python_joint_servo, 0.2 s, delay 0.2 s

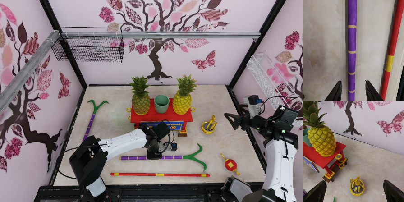R joints -33 60 58 -37 -58 -33, 295 -324 300, 80 49 -34, 52 -85 0, 91. L joints -52 96 66 -50 8 35, 180 29 69, -1 -22 -97, -100 -2 1, 38. Camera -118 65 880, 63 -1 -77, -1 -100 0
right.servo_j([-0.575, 1.039, 1.013, -0.653, -1.007, -0.584])
right.gripper.move(0.091)
left.servo_j([-0.910, 1.669, 1.154, -0.878, 0.139, 0.608])
left.gripper.move(0.038)

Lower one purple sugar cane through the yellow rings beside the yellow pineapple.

right.gripper.move(0.092)
left.servo_j([-0.913, 1.688, 1.129, -0.812, 0.168, 0.620])
